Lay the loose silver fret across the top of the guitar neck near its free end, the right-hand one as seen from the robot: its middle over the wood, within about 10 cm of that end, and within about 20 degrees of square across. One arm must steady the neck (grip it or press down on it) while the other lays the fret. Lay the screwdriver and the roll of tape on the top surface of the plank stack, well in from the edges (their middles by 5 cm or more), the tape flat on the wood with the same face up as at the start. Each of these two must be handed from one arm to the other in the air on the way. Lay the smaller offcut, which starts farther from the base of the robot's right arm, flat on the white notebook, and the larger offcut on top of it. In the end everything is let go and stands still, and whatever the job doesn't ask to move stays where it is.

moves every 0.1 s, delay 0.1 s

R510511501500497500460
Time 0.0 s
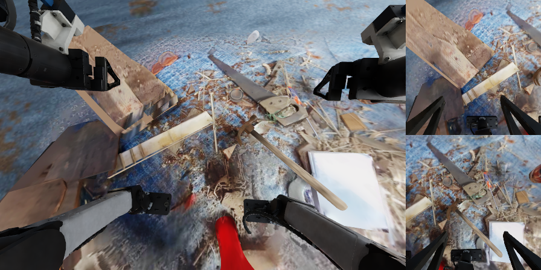C568 R572564299505589546600499491093 L432563308500587549600503494093

R519522503501495500460
R526531504501492500460
R525529507504489500466
R524525511507486500475
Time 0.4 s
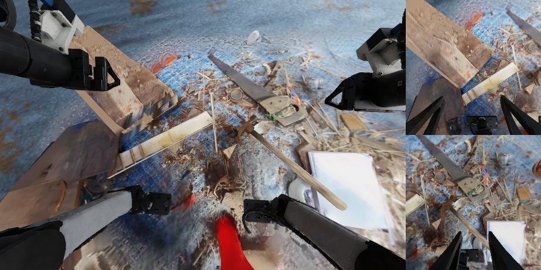C568 R580575297504591541600499492028 L432563308500587549600503494093

R524525513507485500492
R524526514507484500500
R524528514506484500500
R524530513506485500500
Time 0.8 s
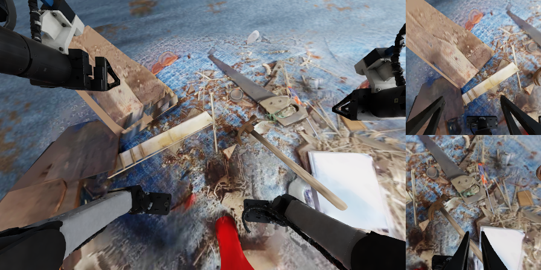C568 R588583298500590543600500500021 L432563308500587549600503494093

R524529513506485500500
R524530512507485500500
R525530512507485500500
R524531511506485500500
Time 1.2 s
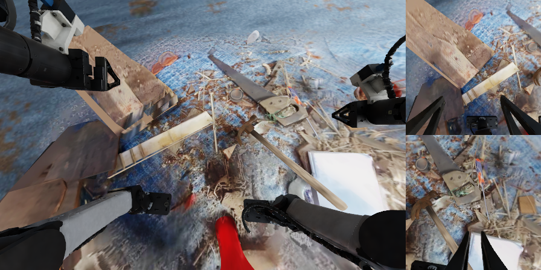C568 R599596300495589544599501511021 L432563308500587549600503494093

R524530512506485500500
R521532512506486501500
R517532511505488501500
R512529510505490501500
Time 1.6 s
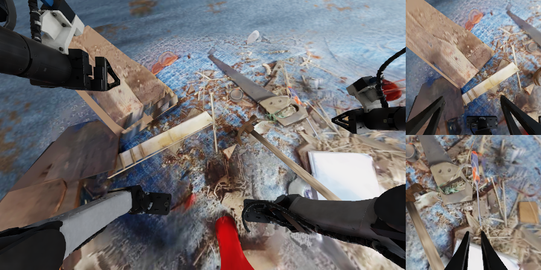C568 R607607302490589545598501520021 L432563308500587549600503494093

R508523509505491501500
R504513507505493501500
R501512507504495502500
R497512506504496503500
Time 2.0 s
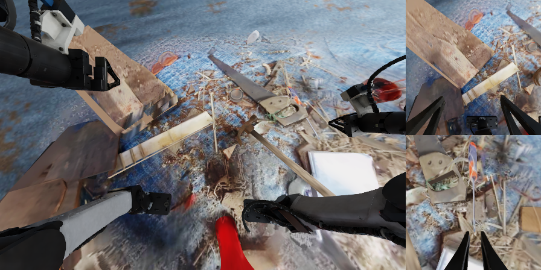C568 R611613304489588546597498526021 L432563308500587549600503494093

R495514505503497504500
R494514505502497504500
R495512505502497503500
R495511505502497503500
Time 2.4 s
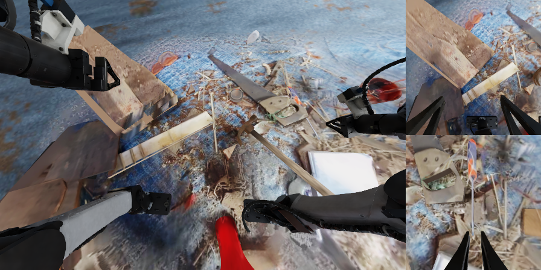C568 R611617305489588546596498527021 L432563308500587549600503494093

R494511504502498504500
R494511504502498504500
R494509503502498504500
R493506503502498504500
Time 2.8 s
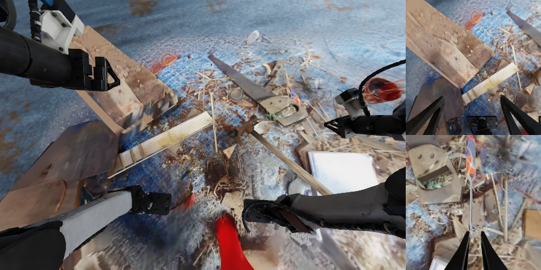C568 R612619305489588547596498527021 L432563308500587549600503494093

R493503503502498504500
R492503502502498504500
R492503502502498504500
R491503501501498505500
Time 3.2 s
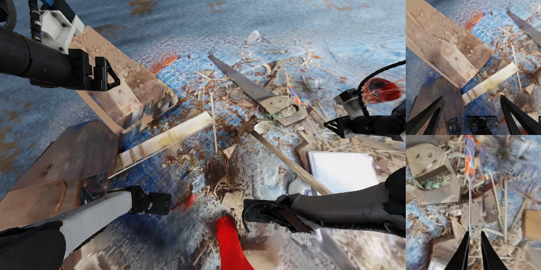C568 R612620306489587547596498527021 L432563308500587549600503494093

R493502501501498504500
R495501501501499503500
R496500500
R497500499
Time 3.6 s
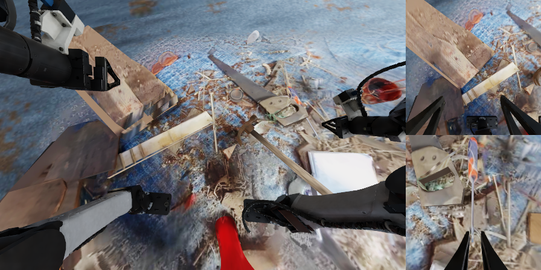C568 R611620306486586548596500528021 L432563308500587549600503494093

R498501498
R499500499
R499500499
hold
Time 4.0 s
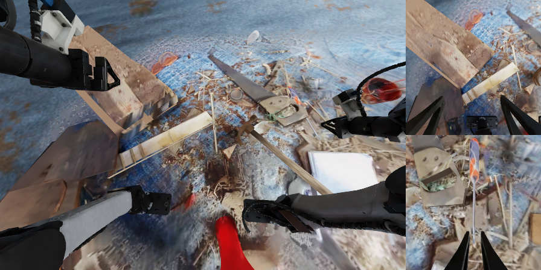C568 R610621306485586548596501528021 L432563308500587549600503494093

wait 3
R499507505
R497515510
R496522515
R498525518
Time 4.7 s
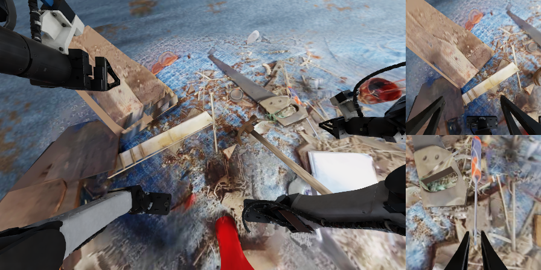C568 R608624307484586548596502530021 L432563308500587549600503494093

R501523517
R503518515501502498500
R505512511501502497500
R505510510501502497500
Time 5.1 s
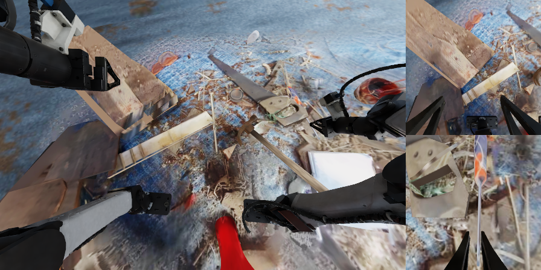C568 R606629311482586548595503530021 L432563308500587549600503494093

R505510508500502497500
R504511508
R504512507
R504513507
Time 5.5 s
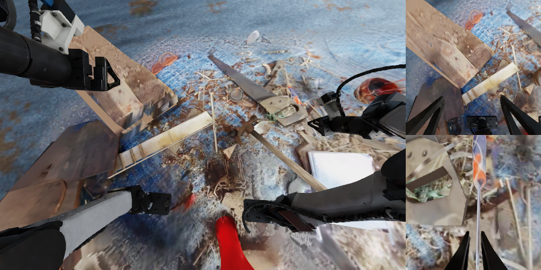C568 R606631313483586549595502530021 L432563308500587549600503494093

R504513507
R504510505
R505507503
R505504502
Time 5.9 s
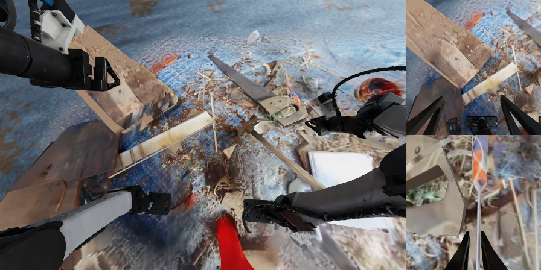C568 R606634314483586549595502530021 L432563308500587549600503494093

R505504502
R505504501
R505504501
R504504501
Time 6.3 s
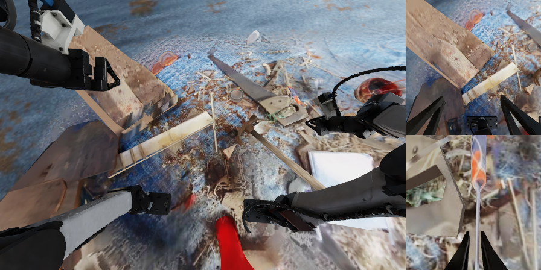C568 R606634315484586549596501529021 L432563308500587549600503494093

R502503501499501499479
R501502501500500500479
R501500501500500500494
R501500500500499500495
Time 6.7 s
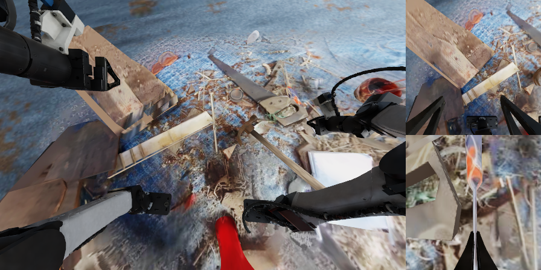C568 R607635315486586548596500528006 L432563308500587549600503494093

R501500500500499500495
R500500500500500500495
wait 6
R507493499 L514503505500499495461
R514486498 L528505511500498491461
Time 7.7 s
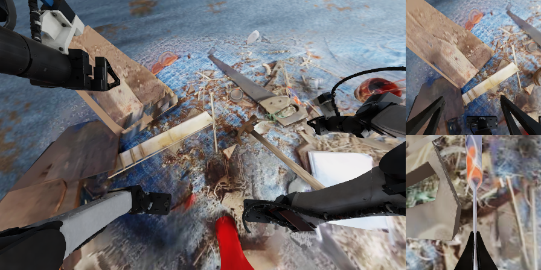C568 R607635315485586548596501528006 L432563308501587549600502495075

R515474498 L540508516500496487480
R513464498 L543509518499494485500
R508460499 L538508518499493485500
R498454499502499501495 L536506518500493485500
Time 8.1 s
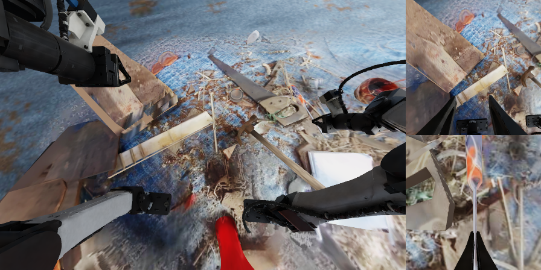C568 R611630315485587546596502528006 L445566312509587548600492495055

R492447500502499502495 L536506517500493484500
R488438501503500502495 L539506517500493484500
R490445502504500501495 L529504514500495487500
R476455503503500504495 L529504514500495487500
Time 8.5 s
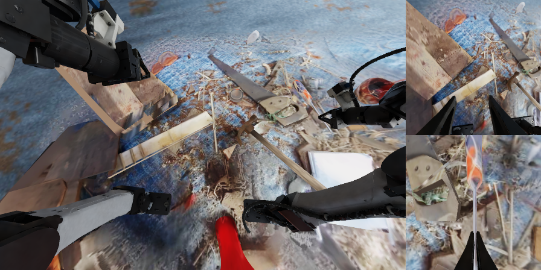C568 R610621315483588545596504528006 L455568316517586549598481500055

R462465505502500508495 L531504514501495487500
R452467507501500511495 L537505516500495486500
R460468507502501509495 L532505513500496488500
R460468507503502510495 L530504515500495488500
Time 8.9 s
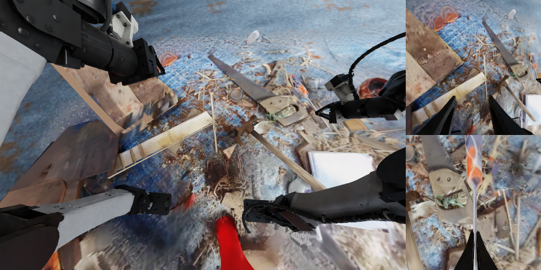C568 R601615316478588541595510529006 L464569319524584549596471503055

R459469508503503512495 L531504515500495487500
R452468509503503513495 L537504517500496486500
R458470508504502512495 L531504514500497488500
R458470507504502512495 L531504514500496488500
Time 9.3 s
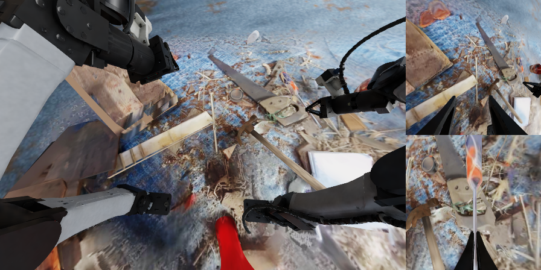C568 R588612318470587539594521527006 L474571324531581550591460507055

R456471506503503513495 L533503515500496487500
R450472507503503514495 L538504516500496486500
R456473505503502513495 L531504514500497488500
R457473505503502513495 L531504514500496488500
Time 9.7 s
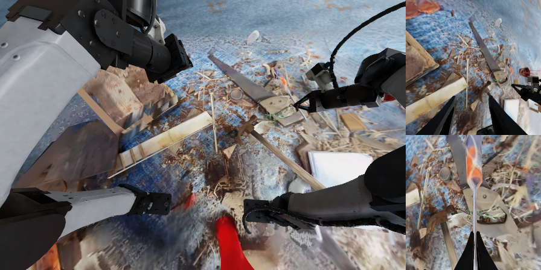C568 R578609320463585537592529525006 L482573327537578551587452510055

R457473506503503514495 L533502515500496487500
R451472507502503515495 L538503517500496486500
R457472505503502513495 L531504514500497488500
R458471506504502513495 L531505514500497488500
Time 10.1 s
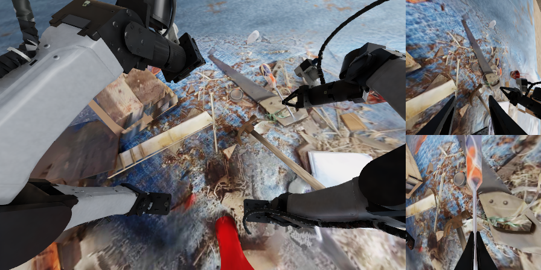C568 R564606322455582535589540522006 L492575331544573552581443514055

R458471506503503514495 L533503515501497488500
R452470508503502515495 L538504517501497487500
R459472507504502513495 L532504514500497489500
R459471507505502513495 L529506515500497490500
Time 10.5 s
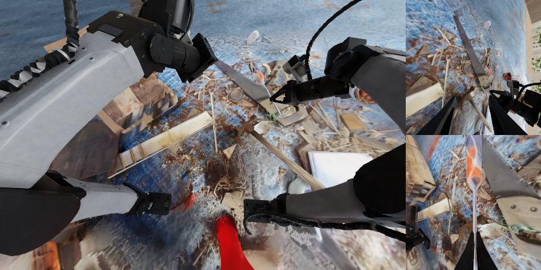C568 R554604324448579532586548519006 L500577334548569553575436515055

R460470508505502514495 L528506516501497490500
R458469508505502514495 L528507517501498491500
R461469508506501513495 L526508515501498492500
R473472506506501510495 L518504512501498494500
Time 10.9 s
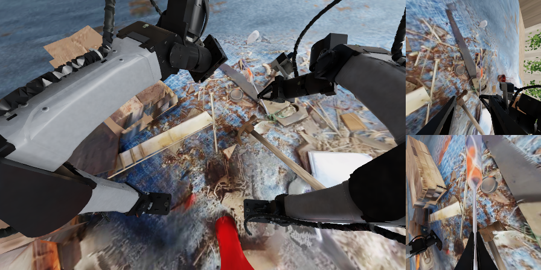C568 R543602325442575531581557516006 L508580338552566554570430518055

R478472506507501509495 L515502510501499495500
R480473505507501509495 L513502510501499496500
R479473505507500508495 L513504510501500497500
R480474504507500508495 L512504509
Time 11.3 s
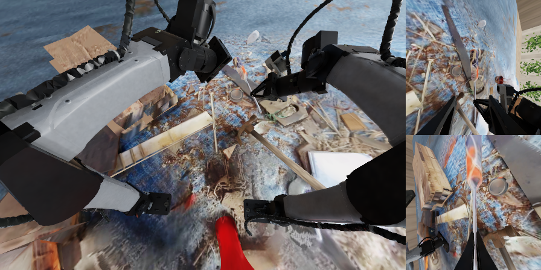C568 R536601327438572531578562512006 L512583341554565554567428519055

R483474504508500507495 L511500508
R485474504508499507495 L511497508502500498500
R485474503508499506495 L511497508502500498500
R485474503508499506495 L511496508502500497500
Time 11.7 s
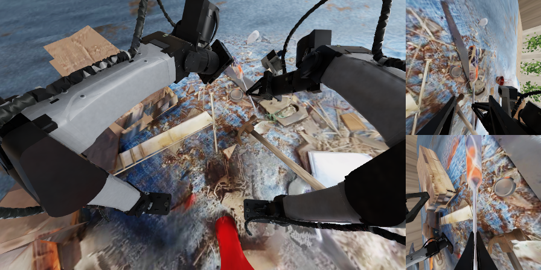C568 R533600327436570531576564511006 L513585342554565554567428520055

R485474503509499506495 L510495508503500497500
R489475502509498505495 L508493507503500497500
R492475502509498505495 L507492506503500498500
R493476501509498504495 L506493505502500498500
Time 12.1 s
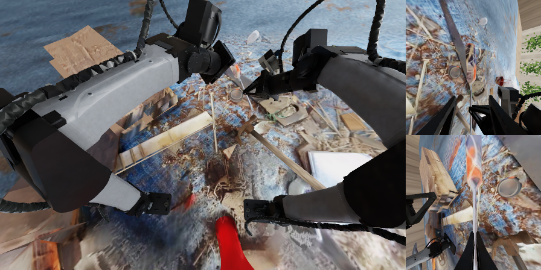C568 R531600328435569531575566510006 L515586343554564554566428520055

R494476501509498504495 L506494505
R494476501509498504495 L506493505
R494476501509498504495 L505494504
R495479501509498503495 L503495502
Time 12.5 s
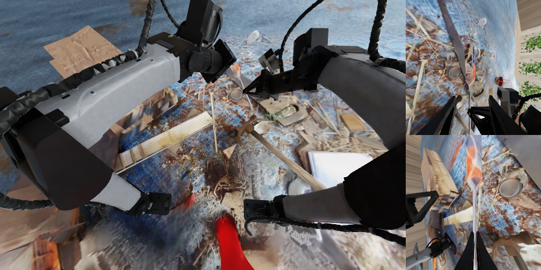C568 R530597328434567533574567512006 L516585344555563554565427519055

R496486501506499502495 L501497501
R498495501
R499502501
R500504500
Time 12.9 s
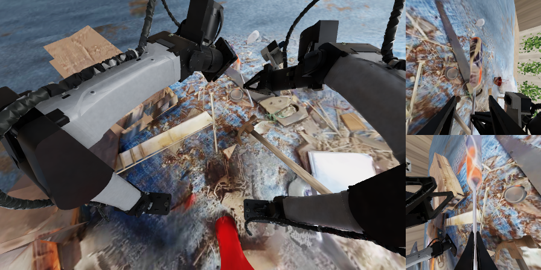C568 R529593328432564536572567517006 L516584344555562555565426518055

R500504500
R500503500
R501503500
R501503501
R501503501
R501502501
R501502501
R501502501
R501502501
R501502501
R501502501
R501502501
hold
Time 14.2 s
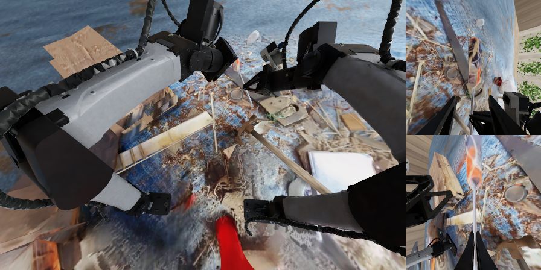C568 R529593328432564536572568517006 L516584344556562555565426518055

hold
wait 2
L507507507
L512513512
L515516515
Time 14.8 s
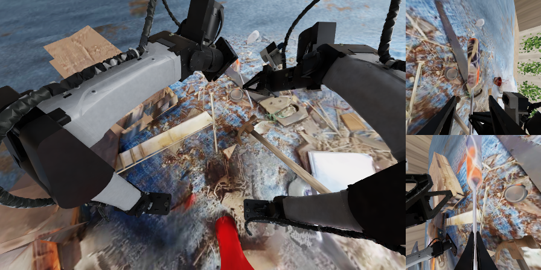C568 R529594328432564535572568516006 L518585345556562555565426518055

L511513510
L508507509
L508501509
L508501510503500499500
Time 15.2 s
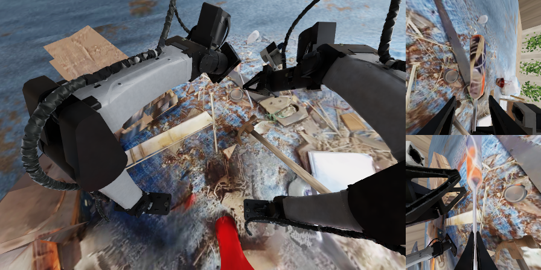C568 R529594328432564535572567516006 L521590348555564554566427519055

L508504509
L506506507
L506505507
L506504507
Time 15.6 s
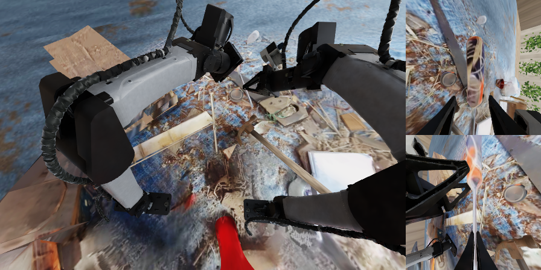C568 R529594328432564536572567516006 L523592350555563554566427518055

L506503507
L504502505
L502501503
hold
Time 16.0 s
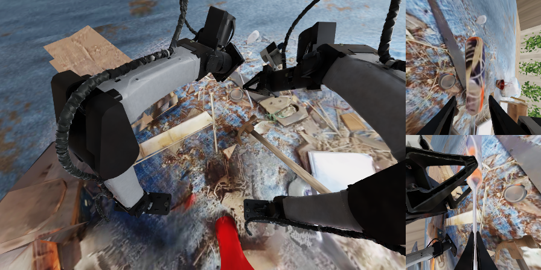C568 R529594328432564536572567516006 L524593352555563555566427518055

hold
L501500501501500500460
L501500501500500500460
L501500500500500500464
